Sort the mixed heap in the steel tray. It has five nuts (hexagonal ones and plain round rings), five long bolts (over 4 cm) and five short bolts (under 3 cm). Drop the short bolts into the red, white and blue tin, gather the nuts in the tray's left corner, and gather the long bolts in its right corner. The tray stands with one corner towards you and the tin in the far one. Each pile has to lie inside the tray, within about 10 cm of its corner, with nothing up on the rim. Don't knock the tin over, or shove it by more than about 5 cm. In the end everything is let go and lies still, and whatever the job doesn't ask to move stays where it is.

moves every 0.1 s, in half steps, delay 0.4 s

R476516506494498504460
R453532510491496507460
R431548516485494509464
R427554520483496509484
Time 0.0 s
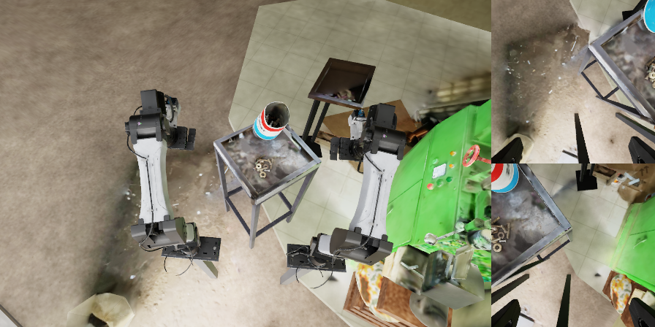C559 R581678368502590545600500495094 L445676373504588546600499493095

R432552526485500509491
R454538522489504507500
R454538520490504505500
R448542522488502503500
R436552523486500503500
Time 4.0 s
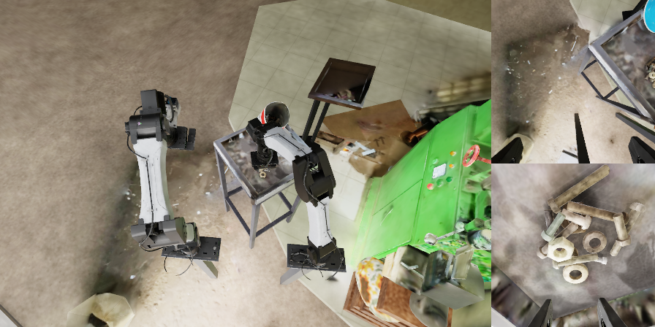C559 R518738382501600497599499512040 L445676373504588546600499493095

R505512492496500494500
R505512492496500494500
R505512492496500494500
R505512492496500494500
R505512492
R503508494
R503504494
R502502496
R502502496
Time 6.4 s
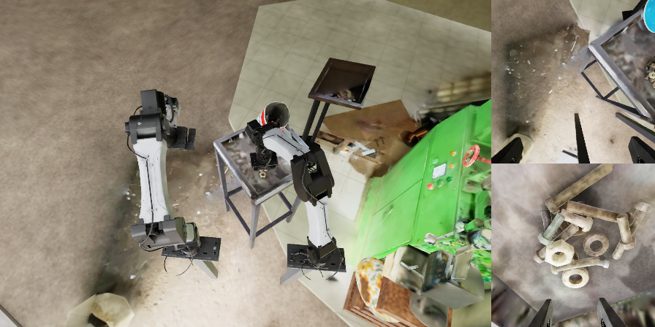C559 R519742381504600495599497512040 L445676373504588546600499493095

R494512519508500505500
R495512514508500505500
R497514510506500503500
R499514506504500504500
R499514506504500504495
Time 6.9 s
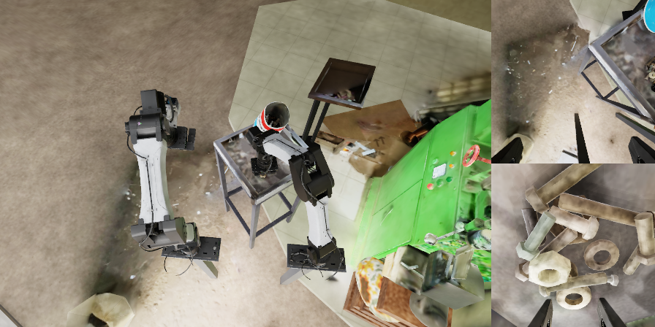C559 R519747381503600497599498512040 L445676373504588546600499493095

R499514508504500504495
R501512506504500502494
R503512508504500502494
R503512508504500500494
R507512507504500500494
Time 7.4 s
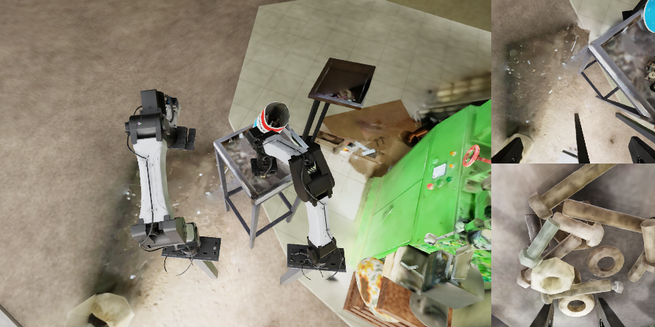C559 R519748381501600499599499512036 L445676373504588546600499493095

R507512507504500498494
R507512507504500498494
R506512505504500498495
R506512505504500498495
R506492505500500496507
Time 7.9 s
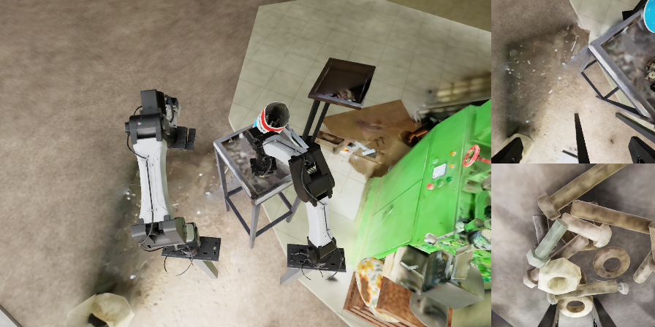C559 R518748381500600499599500512028 L445676373504588546600499493095

R506472505498500496500
R507436507496500494500
R503402510494500495500
R503416508
R508450497496500496500
R515484485492500495500
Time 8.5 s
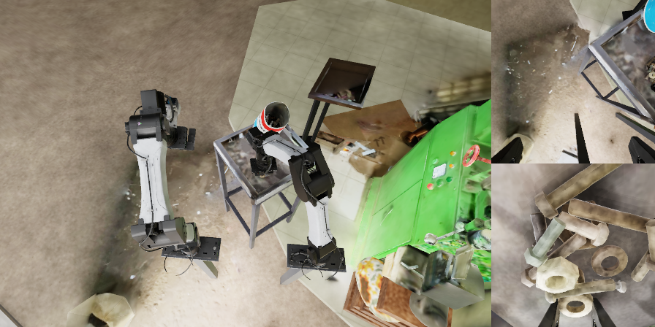C559 R518747381501600498599499512028 L445676373504588546600499493095

R511490489494500497500
R506490498
R502490504
R501490506
R501492506
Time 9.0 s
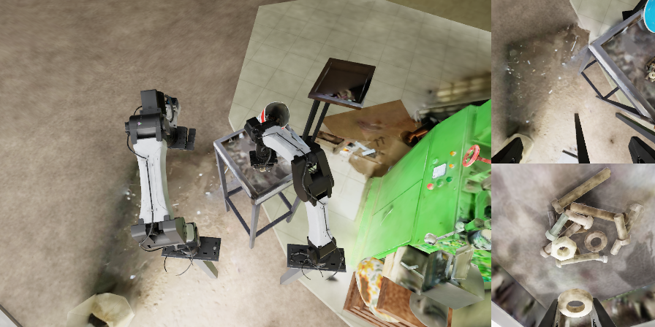C559 R518737382503600496599497512028 L445676373504588546600499493095

R501490508
R499490508
R499490508
R501490508
R501490508
R499490508
R483490515506508505500
R468490523509516509500
R447490537511528515500
R426490548514538521500
R412490556514542525500
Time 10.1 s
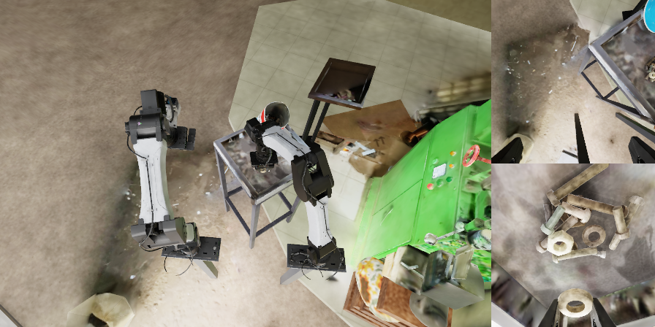C559 R518737381504600494599497512028 L445676373504588546600499493095

R409490558514546529500
R411492562513548531500
R413492564511550531500
R413492567509548533500
R414494569507548536500
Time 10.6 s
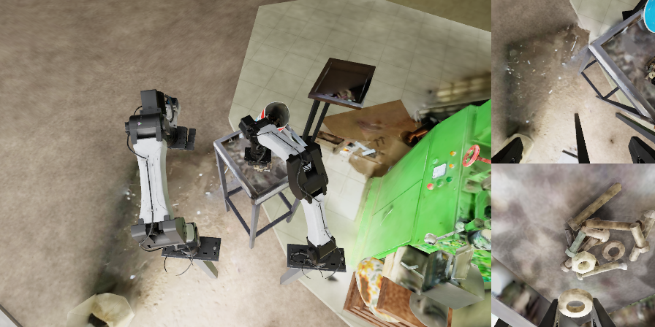C559 R509738387498600500600502492028 L445676373504588546600499493095

R418496569507546536500
R418498571505546536500
R422502573505546538500
R422504575505546538500
R431506568503540536500
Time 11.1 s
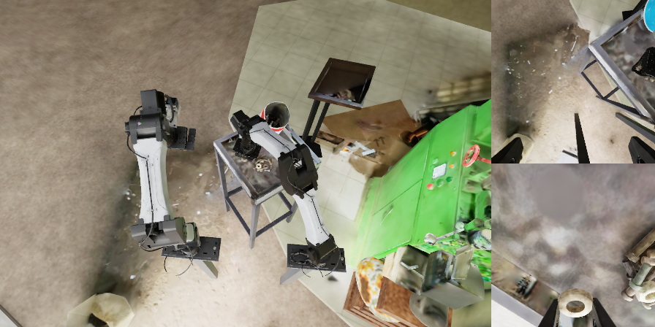C559 R497741397486599505593515466028 L445676373504588546600499493095

R439504565505536534500
R452498554505528530500
R462492547506520526500
R467494539506514522500
R473496532505508518500
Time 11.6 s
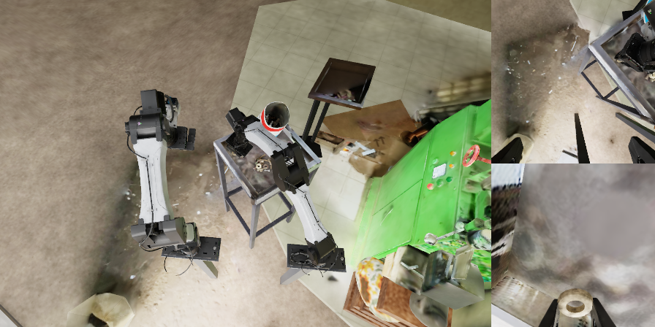C559 R486747408473596511576528441028 L445676373504588546600499493095

R480498526505504514514
R484498523505502512511
R488500519503500508506
R493504513501500506500
R493504513
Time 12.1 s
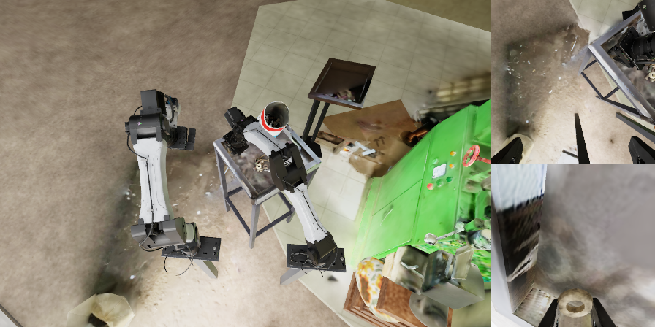C559 R482747412467593515567535435032 L445676373504588546600499493095

R495504510
R507486489496506500500
R520468470492510497500
R539450444485518489500
R558430425479524484500
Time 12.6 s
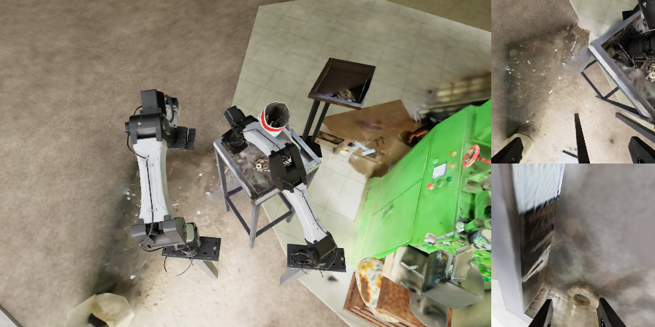C559 R481746413465592517566537435039 L445676373504588546600499493095

R568422426482528481495
R567416436489528483495
R560428449493524485494
R565440456493522485494
R573452456493524483494
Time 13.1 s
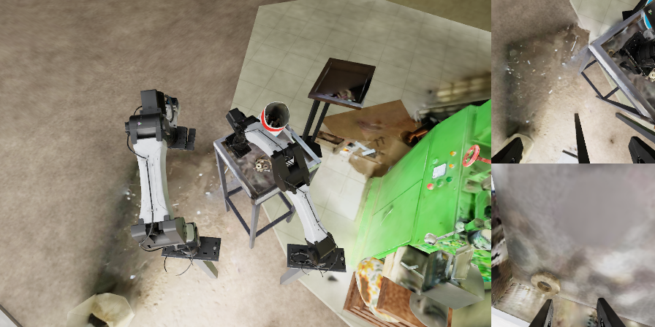C559 R487745405473596509562524426038 L445676373504588546600499493095

R571458458493522483494
R577458465495522482494
R586458475495524482494
R587464481497524484494
R586470491497524484500
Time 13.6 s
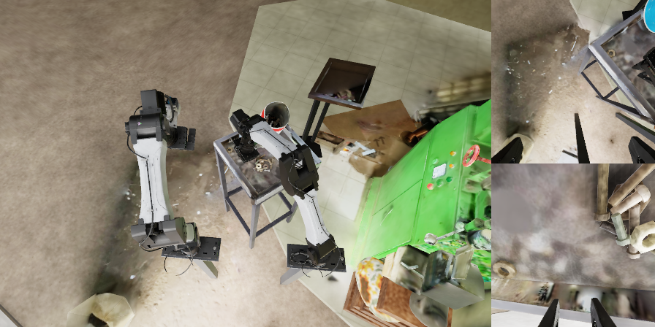C559 R500738392487599502553508416026 L445676373504588546600499493095

R574474500497520486500
R565478505499516488500
R557478505499514490500
R546480502499512492500
R532486501502508496500
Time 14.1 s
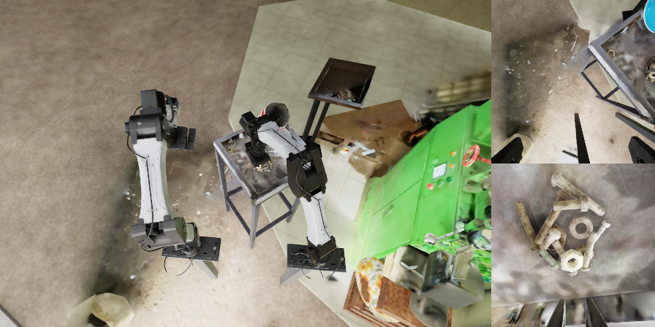C559 R512736388497600497543499410018 L445676373504588546600499493095

R522494500
R516498501
R511496507506502501500
R509494513508502501500
R507494513510502501500
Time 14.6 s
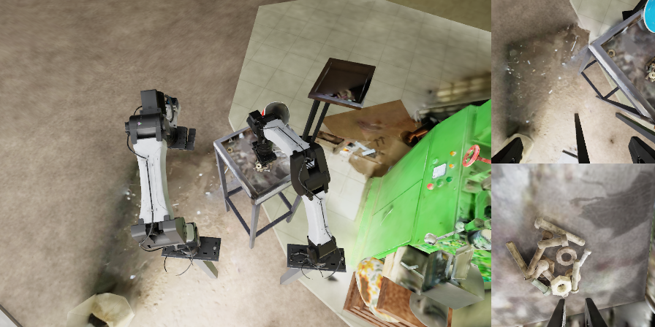C559 R520738388503600493537493407018 L445676373504588546600499493095

R507492513508502501500
R509488511508502501500
R507482513508502503500
R507482511508502501500
R507480511506502501500
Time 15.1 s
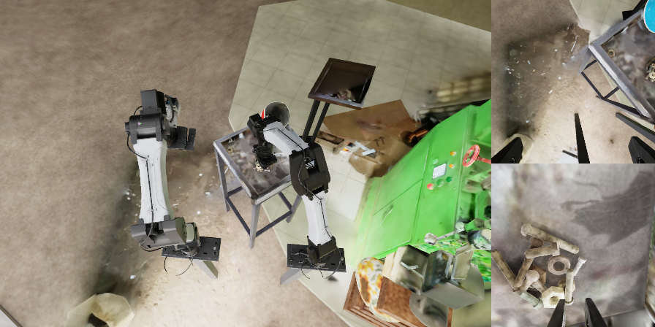C559 R520740387503600493536492407018 L445676373504588546600499493095

R507480511506502501500
R507480511506502501500
R509480511506502501500
R507480511506502501500
R507480511506502501500
R509480511506502501500
R509480511506502501500
R507480511506502501500
R507492513506504501500
R507506517506504503500
R512510519506504503500
R516510519506504503500
R511510517506504503500
R507514515506502503500
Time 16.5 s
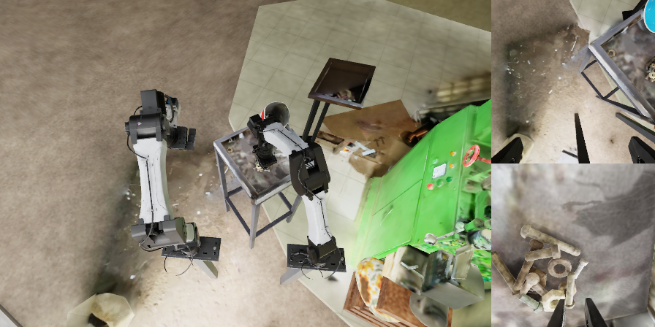C559 R520741388503600494536494407018 L445676373504588546600499493095

R505512512
R505510512
R505508510
R505508510
R507510507
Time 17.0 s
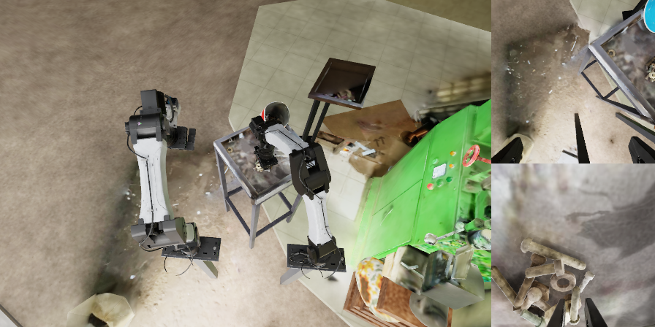C559 R521745389502600496535495406018 L445676373504588546600499493095

R507510507
R507508507502500502495
R507504507502500502495
R506502505502500502494
R508502503500500500495
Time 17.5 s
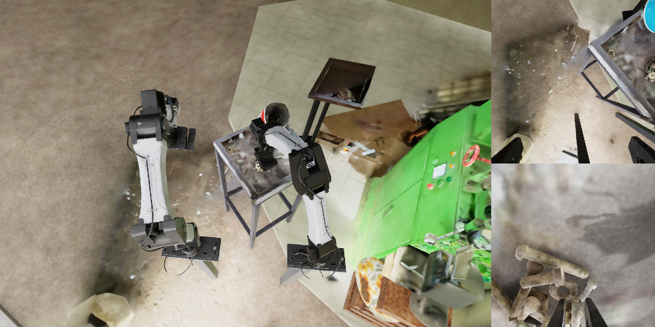C559 R521747389501600496535496406018 L445676373504588546600499493095

R508502503500500500495
R510502499500500500495
R510502499498500500495
R510502499498500500495
R510502499498500500495
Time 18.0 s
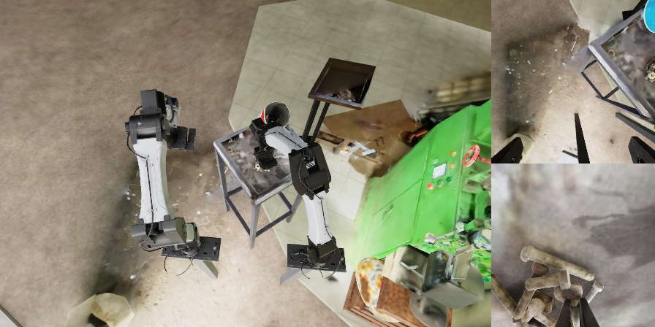C559 R521747390501600498535498406008 L445676373504588546600499493095

R510502499498500500507
R510486495496500498500
R507470491494498497500
R507440491492500495500
R504412496492498497500
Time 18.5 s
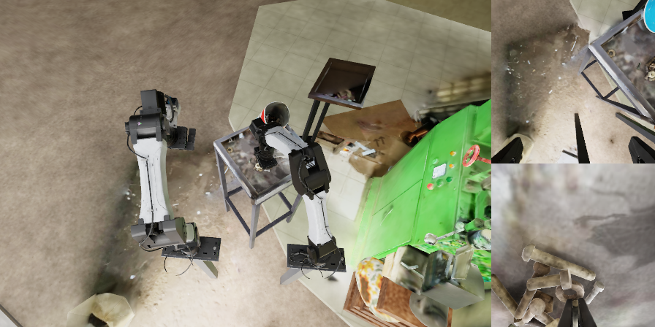C559 R521747390500600498535498406006 L445676373504588546600499493095

R500426500
R503456494
R509482485494500497500
R505488492
R502488498
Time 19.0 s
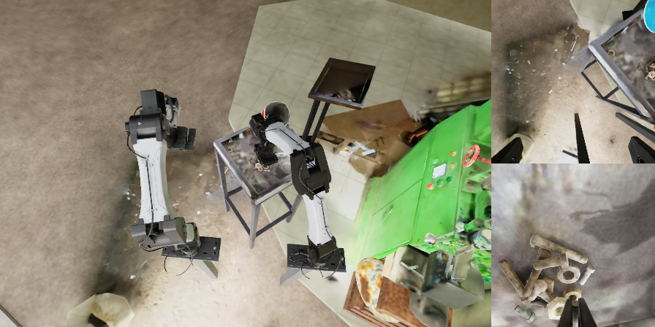C559 R521740390501600496535496406006 L445676373504588546600499493095

R500488500
R500488502
R500488502
R500488502
R500488502
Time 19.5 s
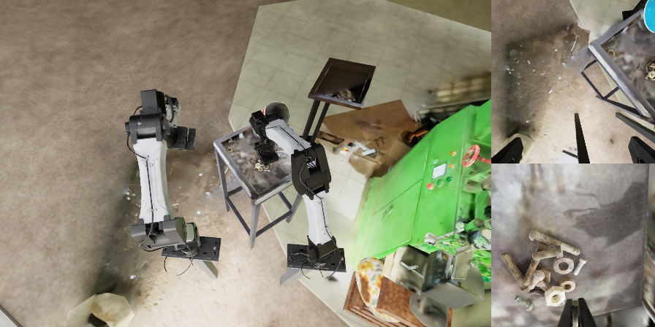C559 R522737389503600493535492407006 L445676373504588546600499493095

R500488502
R500488504
R498488504
R498488504
R522488504502496502500
R549488504504492504500
R577492506504486504500
R587484513508484505500
R576474522515480509500
R571476530517476509500
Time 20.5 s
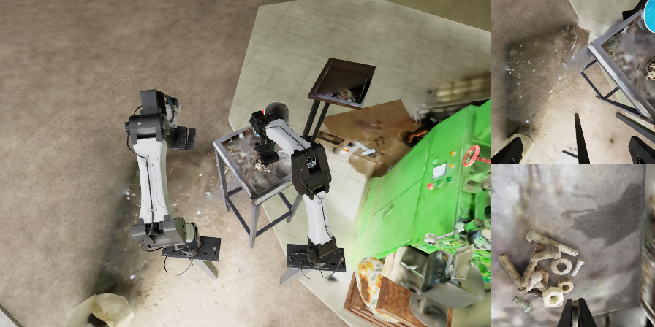C559 R524739388504600491536490407006 L445676373504588546600499493095

R573482532517474507500
R569488534514476505500
R573494536514476505500
R572498540516476505500
R568502540516476503500
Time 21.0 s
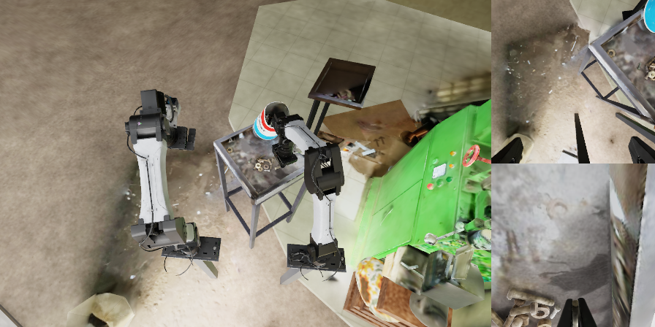C559 R541740388502599490541490409006 L445676373504588546600499493095

R564510543514476503500
R560520547514476501500
R548526542510478499500
R535530539508480499500
R521518532508484499500
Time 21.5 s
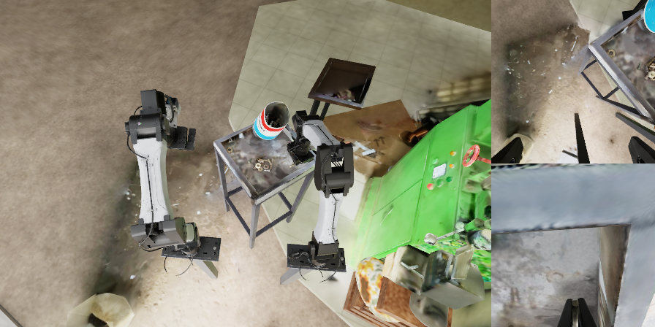C559 R556742393500600494550494413006 L445676373504588546600499493095

R513504533512488499500
R507494532512492499514
R504492528512496499511
R504492524510498499506
R504492520508498499500
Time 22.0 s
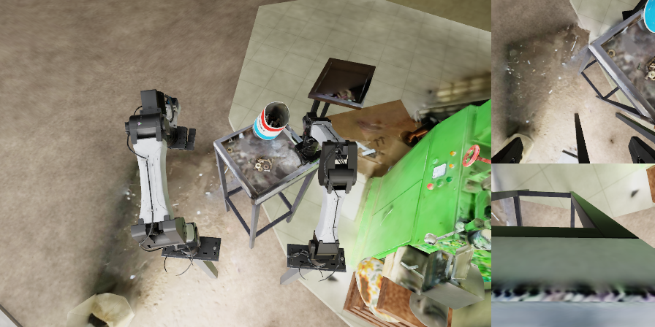C559 R564748397500600494558495419006 L445676373504588546600499493095

R504492520508498499500
R504492518508498499500
R486474503508494497500
R471458486510490495500
R450446474509484493500
R431434466511480493500
R429434468511480493500
R427442472511484493500
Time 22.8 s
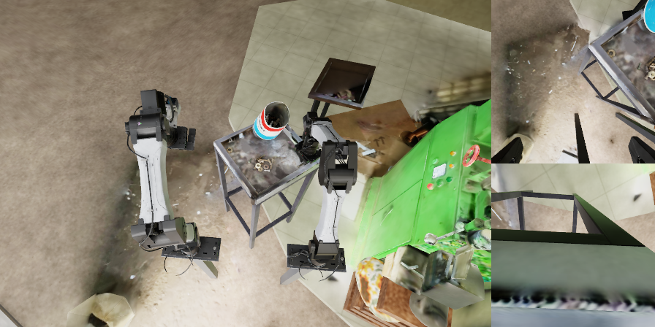C559 R564748398500600496560497420017 L445676373504588546600499493095

R428450476511486491500
R428456478509488491500
R422460482511488493500
R421462487511488493500
R421460495514488495500
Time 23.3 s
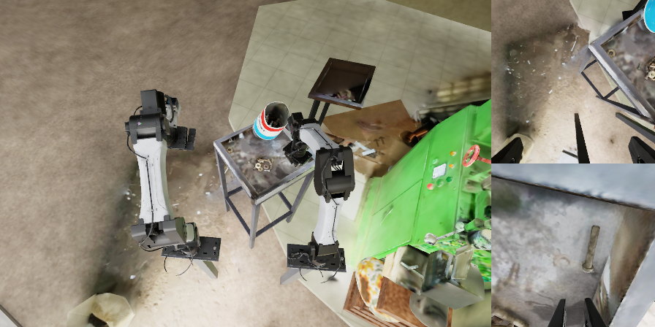C559 R549740391504600500571497430017 L445676373504588546600499493095

R416458507516488497500
R413460517518488496500
R417470519516488497500
R418486523512488495500
R418496529509488493500
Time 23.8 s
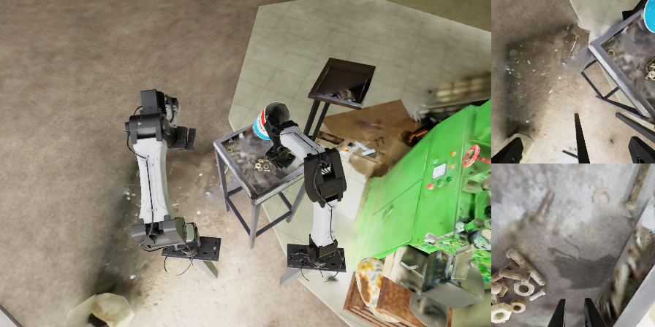C559 R534738386508600501578494438017 L445676373504588546600499493095

R423496535509488493500
R431494540511488493500
R445494539509490493500
R457494540508492495500
R467496535508492495500
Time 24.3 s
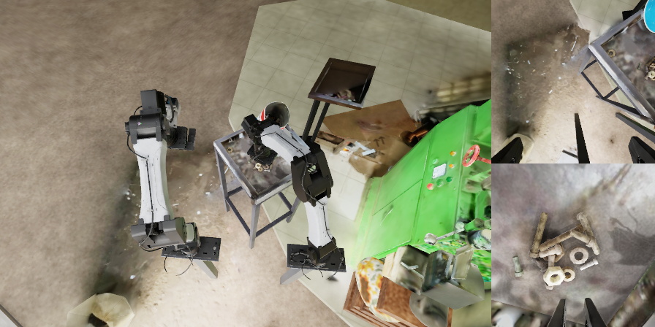C559 R517735389509599509585497447017 L445676373504588546600499493095

R474496526506492496500
R481492516506492496500
R485498509506494498500
R490502505506496498500
R492508505506496498500
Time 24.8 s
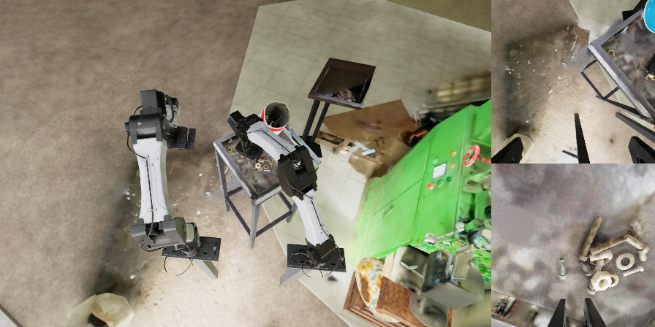C559 R507736397511599513587496452017 L445676373504588546600499493095

R492514505
R492518505
R491516507506496499500
R489512509506496501500
R489508507506496501500
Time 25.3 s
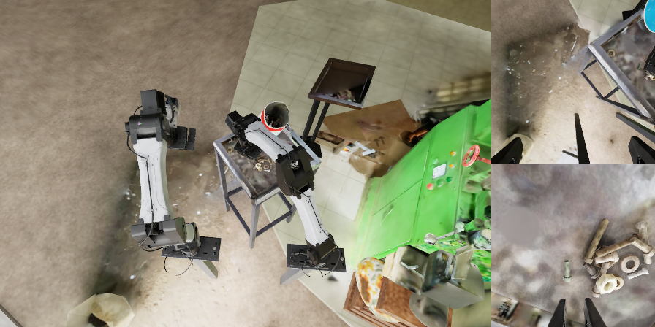C559 R506738397513598512588494453017 L445676373504588546600499493095

R489504509506498501500
R489500507
R489500507
R489500507
R489500507
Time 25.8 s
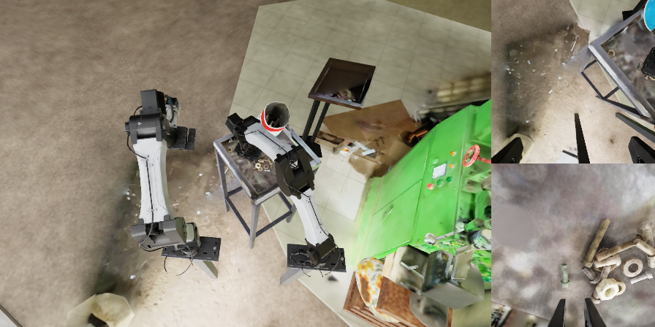C559 R506740397513598512588494453017 L445676373504588546600499493095

R489500507
R489500507
R489500507
R491500507
R494500504
R498500504
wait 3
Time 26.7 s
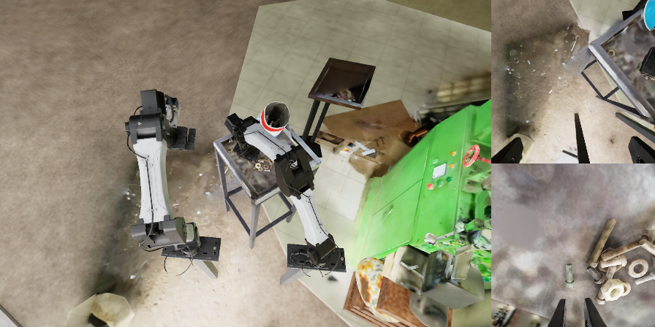C559 R505740397512598514588496454017 L445676373504588546600499493095

R501504508502496500500
R499508516504492502500
R502514520504488502500
R506520520504488502500
R505530514504490502500
R507536511504494502500
R507528511
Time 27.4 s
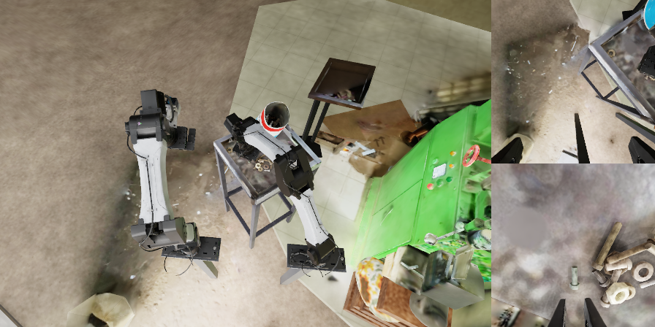C559 R504740399511598517590498456017 L445676373504588546600499493095

R505518514
R503512514
R507514511
R509514507
R510516505
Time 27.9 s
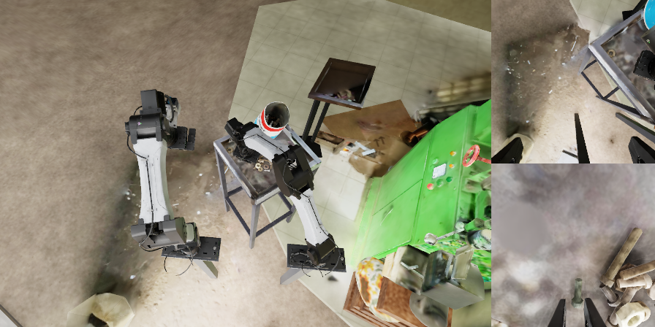C559 R504746399510598518592498460017 L445676373504588546600499493095

R510514505500502500495
R510508505500502500495
R512508505500502500495
R512508503500502500495
R512508501498502500495
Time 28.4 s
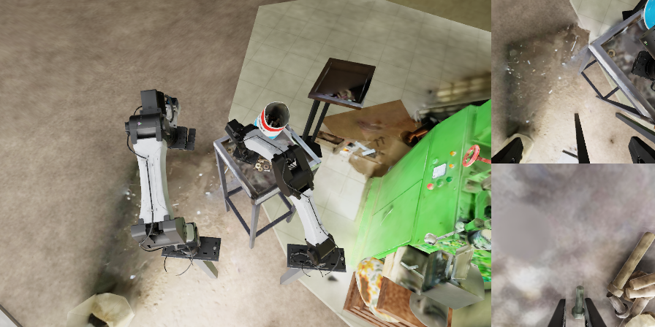C559 R504748399509598520592499461016 L445676373504588546600499493095

R514508501498502500495
R514508501498502498495
R514508499498502498495
R514490497496502498507
R513474493494502497500
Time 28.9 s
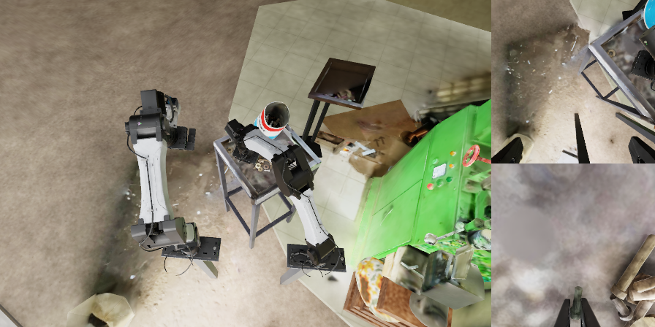C559 R503748400509597521592500461010 L445676373504588546600499493095

R505438484492502495500
R494404478492502495500
R493418483494502497500
R502454478492502497500
R512488475490502495500
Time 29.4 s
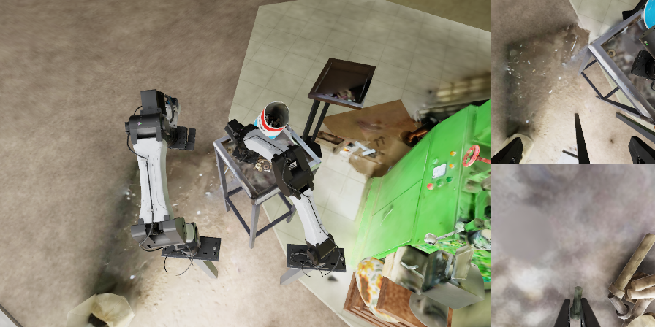C559 R504747399510598519592499461010 L445676373504588546600499493095

R512496481492502495500
R507494489
R503494494
R504494496
R502494498
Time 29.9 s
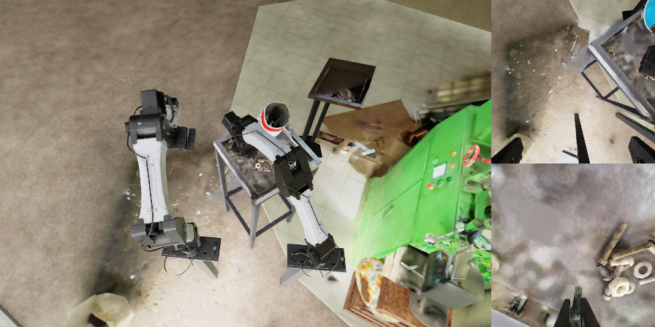C559 R503737398511598517592497461010 L445676373504588546600499493095

R502492498
R502492498
R502492498
R502492498
R500492498
R500492498
R500492498
R500492498
R504466504505500508500
R507438509509496513500
R514396521518492521500
R520354528524488528500
R534330543531486532500
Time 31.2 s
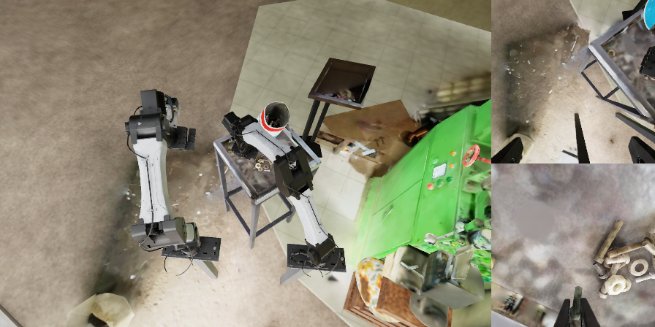C559 R503737398512598516592495461010 L445676373504588546600499493095

R543330553535484531500
R550352570536480527500
R555370580538478525500
R553402586538480521500
R549422584538480517500
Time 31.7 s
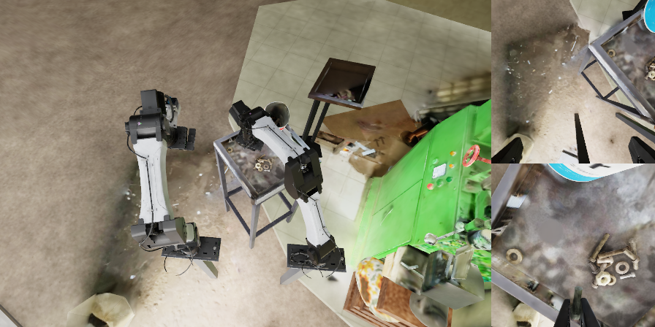C559 R508717403501596528593510464010 L445676373504588546600499493095

R543432581540480517500
R521440558533482513500
R525448558531484511500
R530454566531486509500
R523458554527488508500
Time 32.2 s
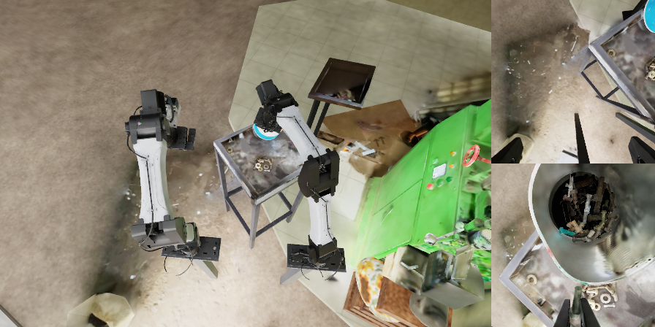C559 R521706418491590542594522473010 L445676373504588546600499493095

R524466550523492506500
R516474543516494505500
R505476534514494505514
R503478530512494505511
R500478522510494505506
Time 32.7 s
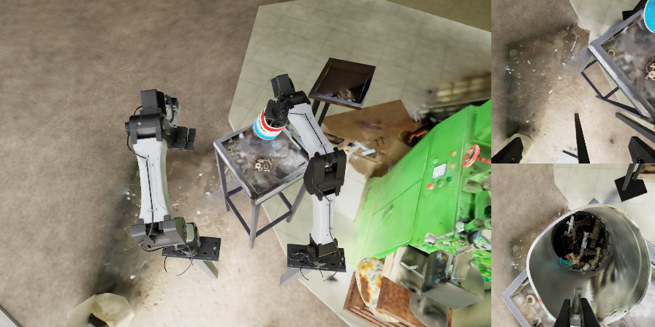C559 R528703426489586550594526478010 L445676373504588546600499493095

R498476520510494505500
R498476520511494507500
R497480516509496507500
R479478494507494509500
R463474469505494512500
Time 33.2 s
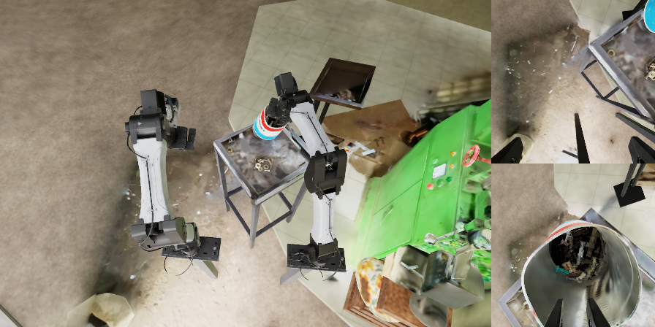C559 R530703429489585552595525480021 L445676373504588546600499493095

R451474444495494510500
R443462424489494509500
R441448417485496509500
R460448433489498509500
R472460430485500507514
